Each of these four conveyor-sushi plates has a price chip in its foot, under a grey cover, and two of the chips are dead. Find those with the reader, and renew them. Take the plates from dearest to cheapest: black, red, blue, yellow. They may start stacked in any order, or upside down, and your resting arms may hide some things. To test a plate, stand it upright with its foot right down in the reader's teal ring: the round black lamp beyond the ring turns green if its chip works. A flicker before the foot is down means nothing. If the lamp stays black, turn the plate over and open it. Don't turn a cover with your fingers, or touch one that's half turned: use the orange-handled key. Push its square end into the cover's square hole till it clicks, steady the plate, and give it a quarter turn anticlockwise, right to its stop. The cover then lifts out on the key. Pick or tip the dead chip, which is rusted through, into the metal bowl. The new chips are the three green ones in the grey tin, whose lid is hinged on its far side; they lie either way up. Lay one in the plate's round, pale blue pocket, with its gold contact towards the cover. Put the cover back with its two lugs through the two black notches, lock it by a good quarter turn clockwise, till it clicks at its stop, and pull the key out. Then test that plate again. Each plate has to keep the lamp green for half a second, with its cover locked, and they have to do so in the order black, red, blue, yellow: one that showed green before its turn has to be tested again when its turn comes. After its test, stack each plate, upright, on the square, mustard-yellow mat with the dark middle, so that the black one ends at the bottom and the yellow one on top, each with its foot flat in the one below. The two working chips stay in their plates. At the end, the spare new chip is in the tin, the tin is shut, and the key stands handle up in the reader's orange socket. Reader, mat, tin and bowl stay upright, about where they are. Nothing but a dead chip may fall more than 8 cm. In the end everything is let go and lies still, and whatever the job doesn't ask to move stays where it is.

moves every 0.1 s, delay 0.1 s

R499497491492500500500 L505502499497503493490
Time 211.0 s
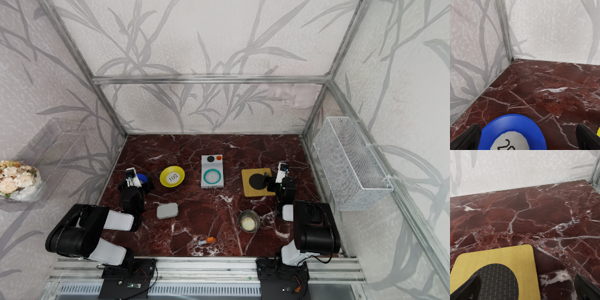C551 R558710376498540592599514496093 L390702368467518593594506532091

R498495481484500500500 L510504497494506486490
R497490474479501499500 L514505496492508480485
R497489473476501499500 L515507497490509477490
R497500466470501498500 L516514497487510476485
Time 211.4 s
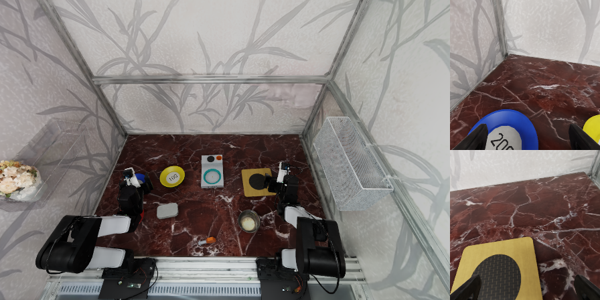C551 R558703371498552586599514494093 L393701367477526594596491526073

R496509460466501498500 L517518496485511475490
R496510456465500497500 L519518494485510474486
R496506456466500497500 L521515494485509474491
R497503456467500496500 L522513494485507473487
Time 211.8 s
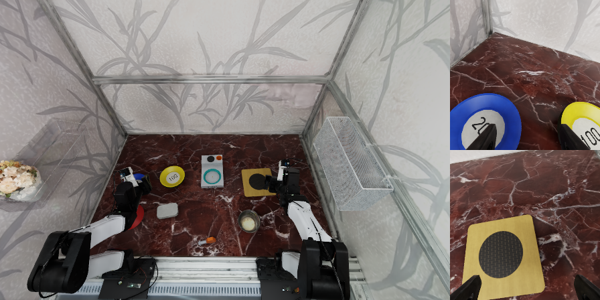C551 R556703363498572569599512490093 L397705366490540591594474521057

R497500457469500495500 L520510494485505473491
R498501466477500496500 L519509493485504473487
R500504476484500497500 L519508492486504473491
R502506484490500498500 L519506492486504473488
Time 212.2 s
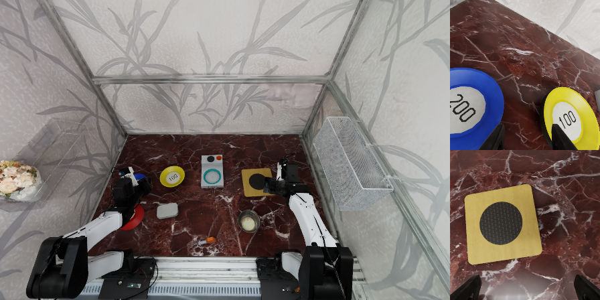C551 R555702354500586552599507489093 L402708365506553584586455523041

R501502491494500498500 L520505492487504473492
R501497497 L519503494486502474487
R501496500 L518503494485501474491
R500495501 L516504494484500474495
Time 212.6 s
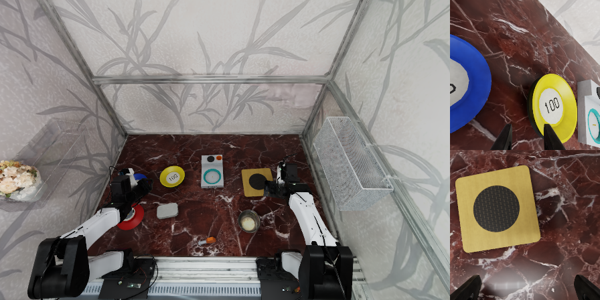C551 R556703352501588547599506488093 L407710363521560577573438529026

R500497501 L515504494484499474500
L515504493485499475500
L515503494486500476500
L513501495488500480500
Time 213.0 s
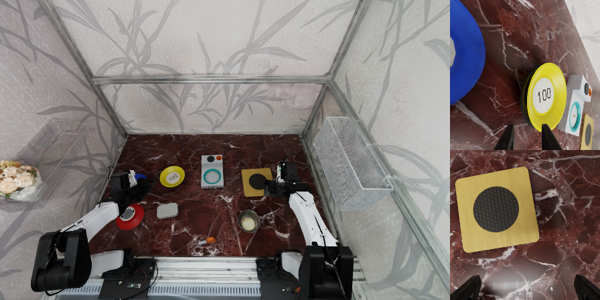C551 R556703352501588547599505488093 L411712361535565567555428541025

L512500496489500481500
L512499496489500482500
L511499496490500483500
L508498497493500487500
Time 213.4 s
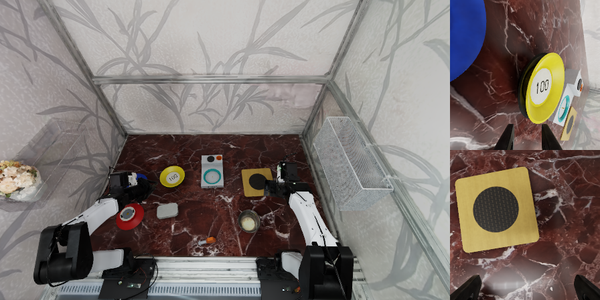C551 R556703352501588547599505488093 L414713360544565562545425548025

L506497498496500491500
L504496499498500495500
L502496500498500497500
L502497500
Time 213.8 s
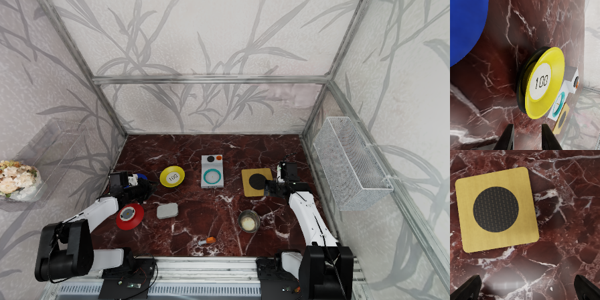C551 R556703352501588547599505488093 L415713359547565560540424551025

L502497501
L501497501
L501498501
hold
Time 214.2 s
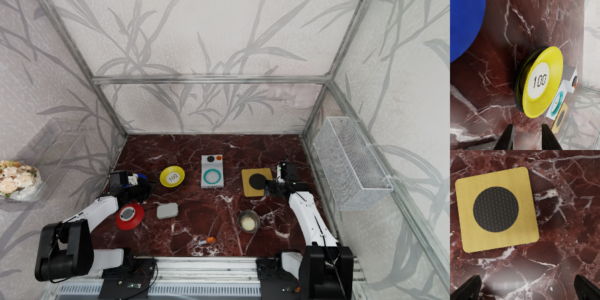C551 R556703352501588547599505488093 L416712359548564560539424551025

hold
hold
hold
hold
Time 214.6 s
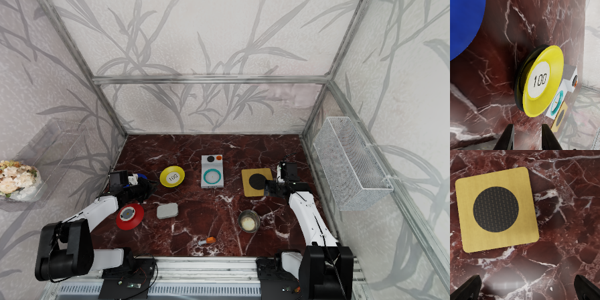C551 R556703352501588547599505488093 L416712359548565559539424552025

hold
L502505504501500500490
L504509507501500500490
L505509507501500500495
L505508508
L505506508
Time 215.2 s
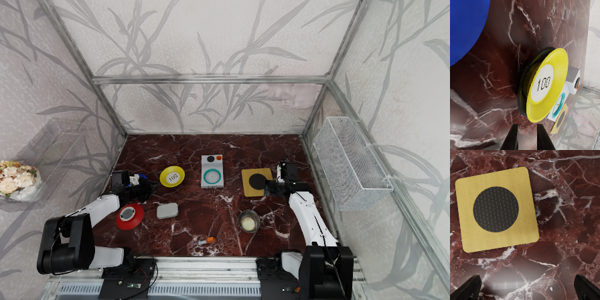C551 R556703352501588547599505488093 L416714361549565558538424553016

L504507508
L503507506
L503506505
L503507505
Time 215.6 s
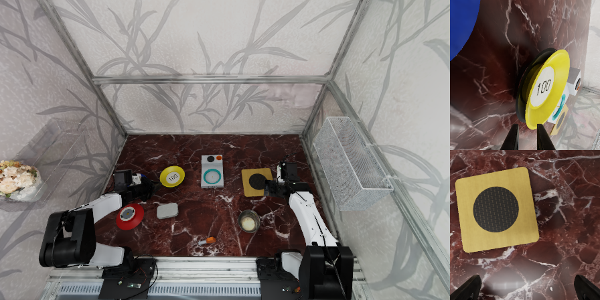C551 R556702352501588547599505488093 L418716363549564559538423552016

L503509505
L502508503
L502506501
L501504500
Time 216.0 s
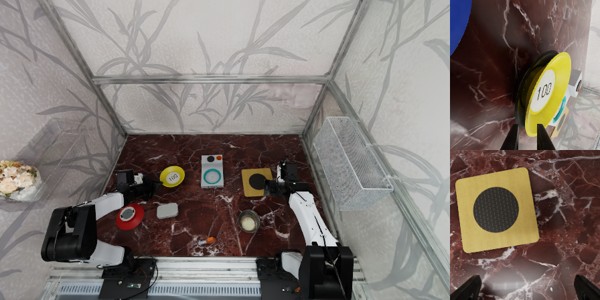C551 R556702352501588547599505488093 L418718364549564559538423552016

L501504499
L500505498
L501505498
L501505498
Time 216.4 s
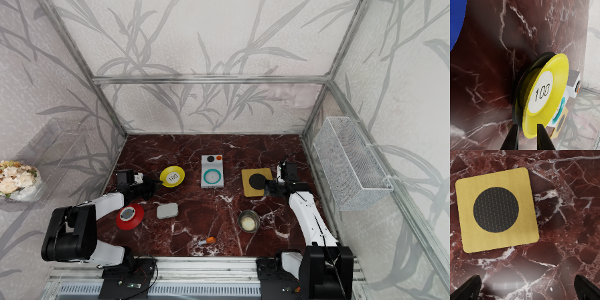C551 R556702352501588547599505488093 L419718364548564560538423551016

L500504498
L499502499
hold
hold
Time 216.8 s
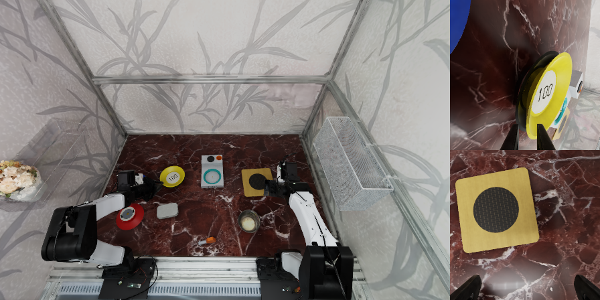C551 R556702352501588547599505488093 L418718364548564560539423551016

hold
L501501501
L502502502
L503503503
L504502504
L505502504
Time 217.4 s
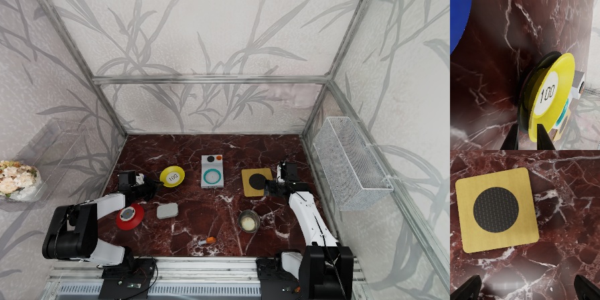C551 R556702352501588547599505488093 L419720364548565559539424552016

L504501505
L503499505
L501499504
L501497503
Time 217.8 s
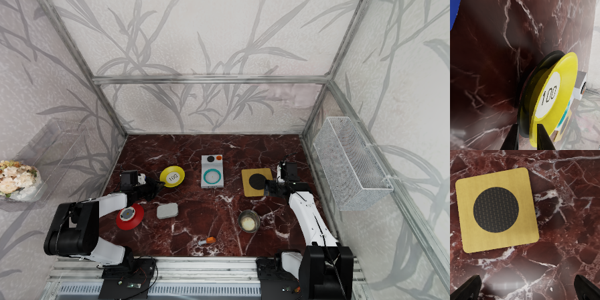C551 R556702352501588547599505488093 L420721365548565559539424552016

L501497503
L500498502501500500492
L500499502501500500492
L500499502
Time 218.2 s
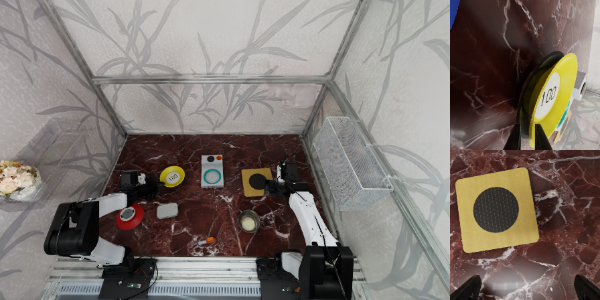C551 R556702352501588547599505488093 L420721365548565560539424552008

hold
L501500502
L502502503
L503503504
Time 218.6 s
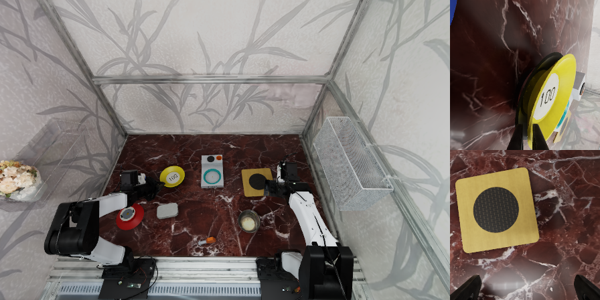C551 R556702352501588547599505488093 L420721366548564560539424552008

L504503505
L503503505
L503503505
L502501504
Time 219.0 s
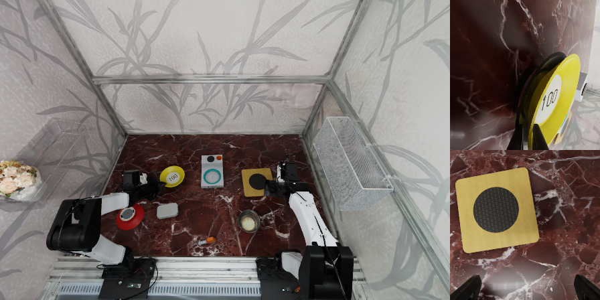C551 R556702352501588547599505488093 L421722367548564560539423551008

L501500503
L500499502
L500499502
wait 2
L500499502500500500492
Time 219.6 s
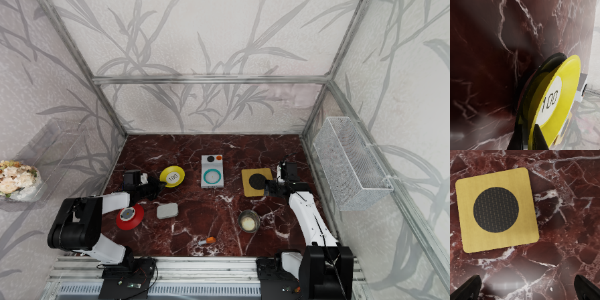C551 R556702352501588547599505488093 L422722367548564560539423551006

L500499502500500500492
hold
hold
hold
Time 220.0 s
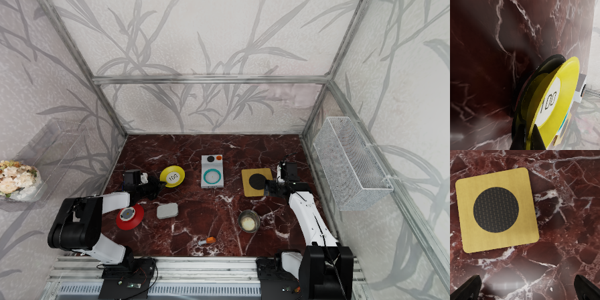C551 R556702352501588547599505488093 L422722367548564560539423551004

hold
hold
L501495501
L503490503
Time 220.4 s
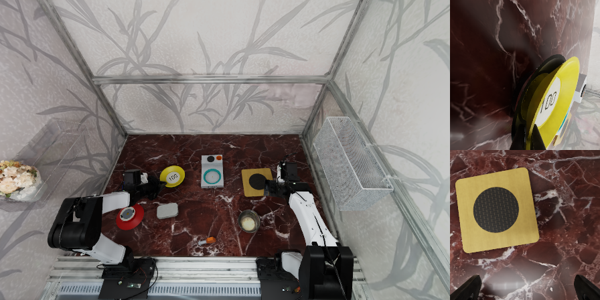C551 R556702352501588547599505488093 L422722367548564560539423551004

L502484503
L502478502
L500470500
L500462500504501499497
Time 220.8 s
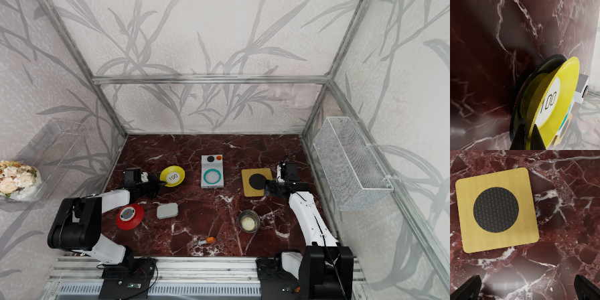C551 R556702352501588547599505488093 L422720367547567557539426555004

L500466502505501499497
L501474503505501499497
L502484502504501499497
L502487502504501499497
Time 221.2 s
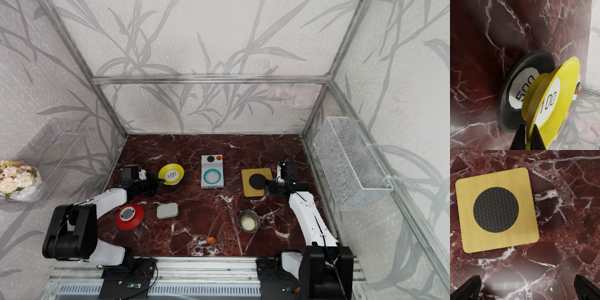C551 R556702352501588547599505488093 L422716366547568557539427556004

L502485504506501499497
L502484505506501499497
L502484505506501499497
L502487505505501499497
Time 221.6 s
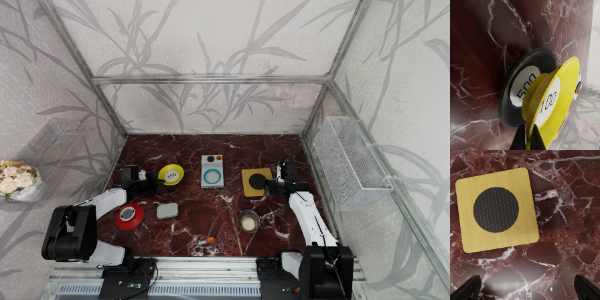C551 R556702352501588547599505488093 L422714366547567558539425554004

L501492504504501499497
L501495504503501499497
L501496503
L500497502
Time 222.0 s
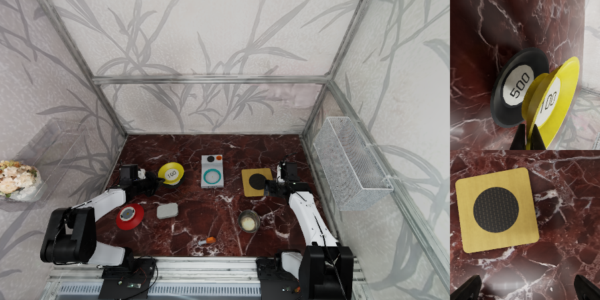C551 R556702352501588547599505488093 L422713367548565559539424552004

L500498502
hold
hold
hold
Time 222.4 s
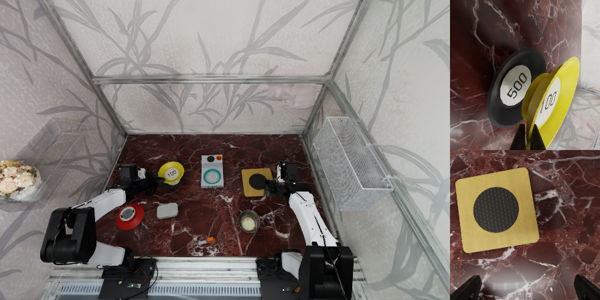C551 R556702352501588547599505488093 L422712367548564560539423551004

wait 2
L495497511499501500497
L492494522
L488495534498502500497
L486504534495503500497
L488511528493503500497
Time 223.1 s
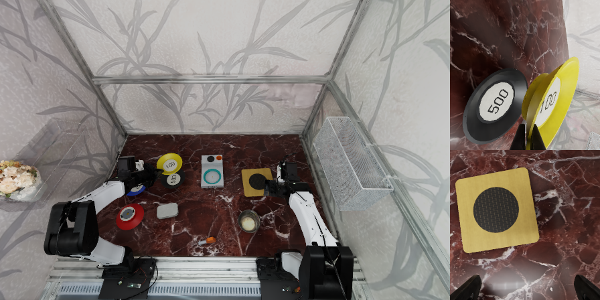C551 R556702352501588547599505488093 L419705380549561563539421547004

L488519526492503500497
L489523526492504500497
L489526527492504500497
L490531523492503499497
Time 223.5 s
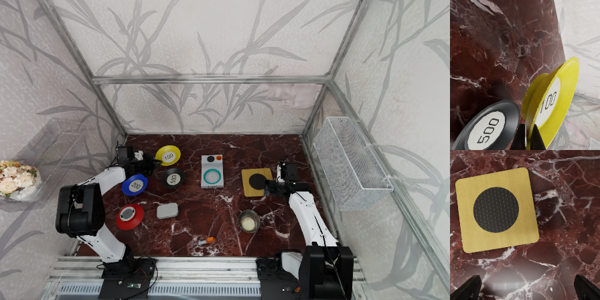C551 R556702352501588547599505488093 L414708394550562561541422547004

L492532518493503499497
L494532512493503499497
L495529509493503499497
L497525506494502499497
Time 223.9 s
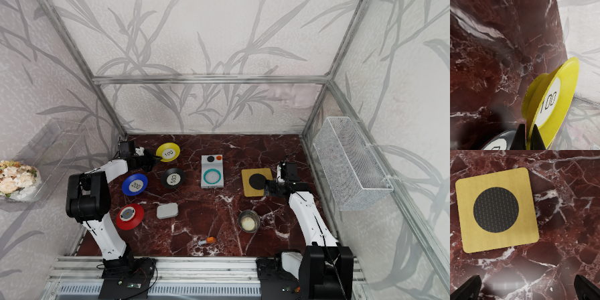C551 R556702352501588547599505488093 L412712400551563559541422548004

L497523504495502498497
L498523501494502498497
L498523501494502498497
L498522500494501499497
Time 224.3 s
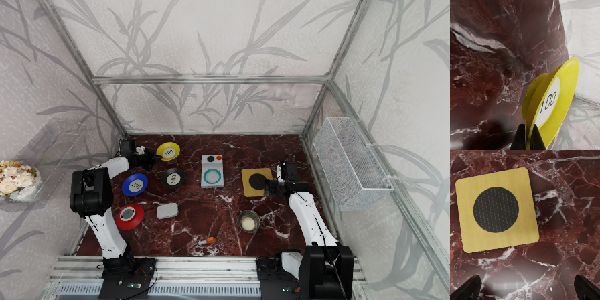C551 R556702352501588547599505488093 L411715404552563558542422547004

L499522499494501499497
L499523499494501499497
L499523498494501499497
L499521496494501499497
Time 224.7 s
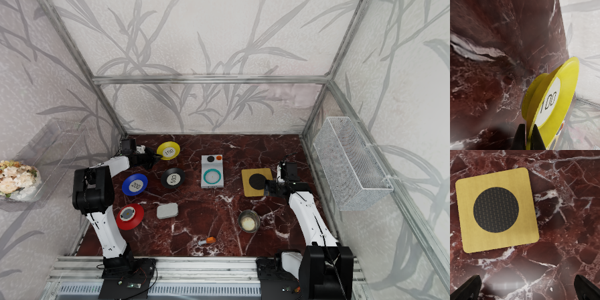C551 R556702352501588547599505488093 L410716405552563558542422547004

L500519494494501498497
L500517494494501498497
L500517494494501499497
L500518493494501499497
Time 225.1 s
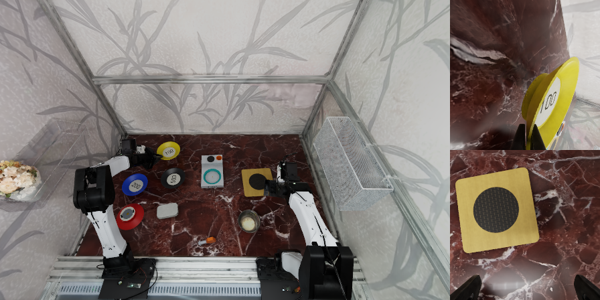C551 R556702352501588547599505488093 L410717406552563557542423547004

L501516493494500499497
L501511494496500499497
L501505496
L501503497
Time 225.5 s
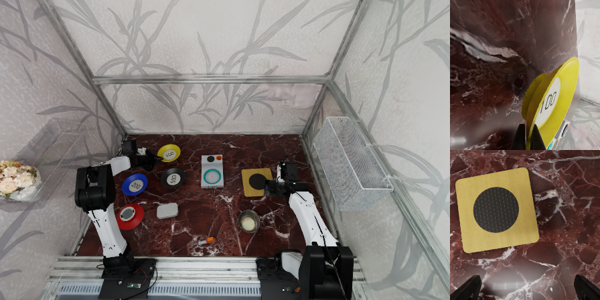C551 R556702352501588547599505488093 L410720405553565555542424550004

L500502498
L500503498
L500503498
L500503498
L500502498
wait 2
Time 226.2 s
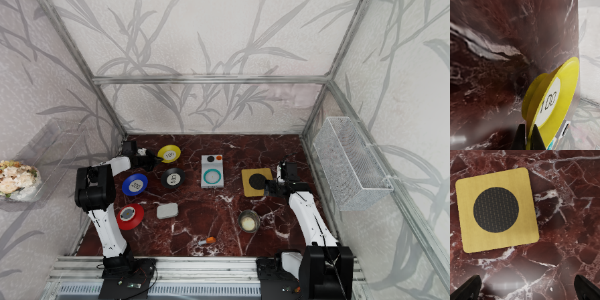C551 R556702352501588547599505488093 L410721404553565554542424550004

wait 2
R486502502501501503494 L500503500
R471503503502503506494 L499507499
R460505505503504509487 L499508500
R459508505502508511490 L499507501
